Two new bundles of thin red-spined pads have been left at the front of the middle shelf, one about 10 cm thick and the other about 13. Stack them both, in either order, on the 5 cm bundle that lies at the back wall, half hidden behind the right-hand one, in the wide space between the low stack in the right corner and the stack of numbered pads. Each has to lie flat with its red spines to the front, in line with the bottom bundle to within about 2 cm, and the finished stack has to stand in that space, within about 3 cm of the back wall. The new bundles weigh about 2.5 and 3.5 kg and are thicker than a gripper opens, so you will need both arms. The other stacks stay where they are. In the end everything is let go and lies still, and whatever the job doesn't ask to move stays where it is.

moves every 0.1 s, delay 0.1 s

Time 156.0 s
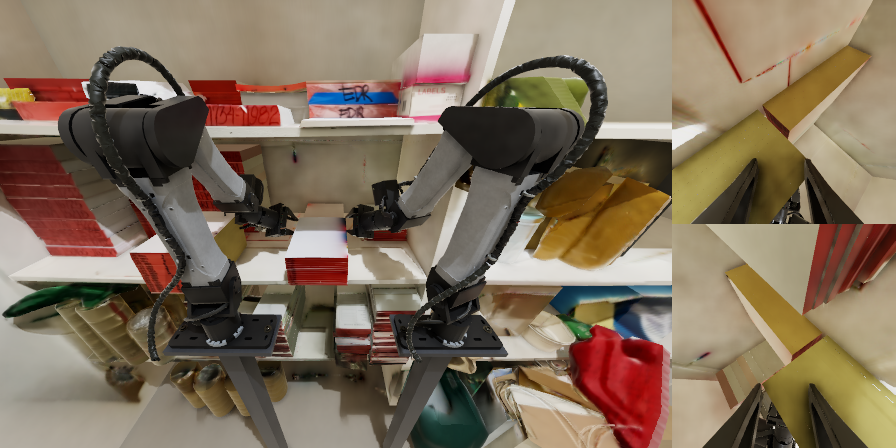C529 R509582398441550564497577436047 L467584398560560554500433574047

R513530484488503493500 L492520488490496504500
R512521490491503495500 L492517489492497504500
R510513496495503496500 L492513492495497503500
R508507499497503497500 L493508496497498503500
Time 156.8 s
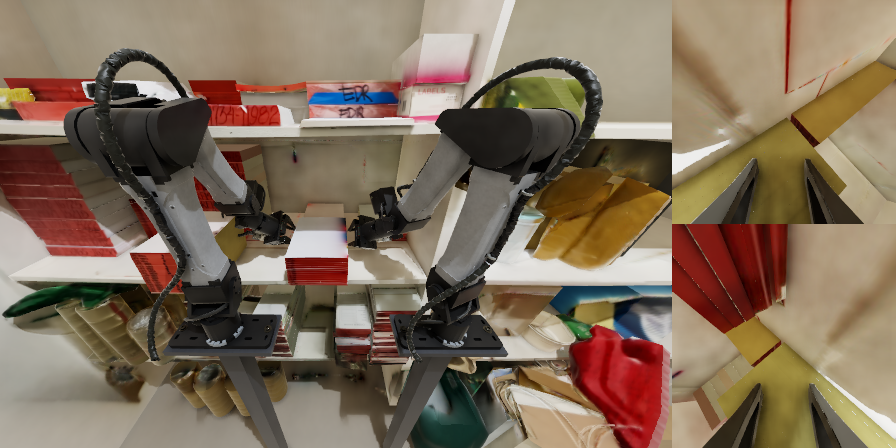C529 R512590393445561558500569428047 L465590394556567548501441581047

R501497503 L499497503
R500497502 L499497503
R499497502 L499497503
R499497501 L499497503
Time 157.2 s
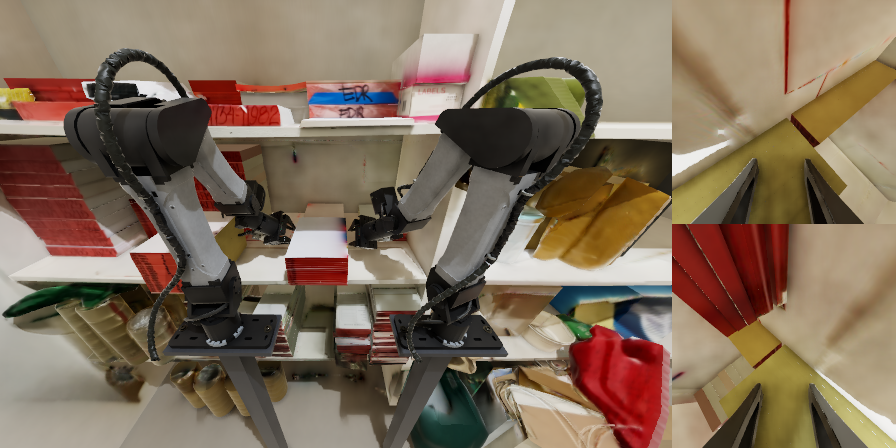C529 R512590393446561558500569428047 L465590394556567549501441581047

R499497501 L500497503
R499497501 L500497503
R499497501 L500497503
R499497501 L500497502
R499498501 L500498501
R499498501
hold
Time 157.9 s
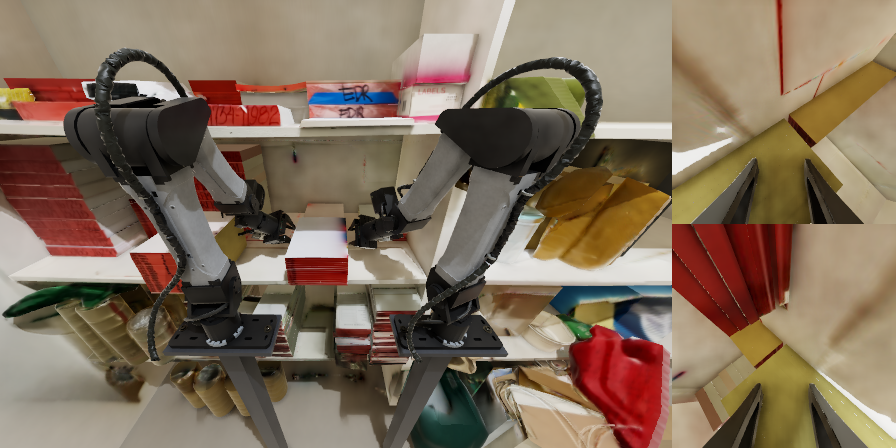C529 R512590394446560559499570428047 L465589394556567549501440580047

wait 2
R495499500 L505499500
R491499500 L509499500
R489499501 L511499500
R488500501 L512500499
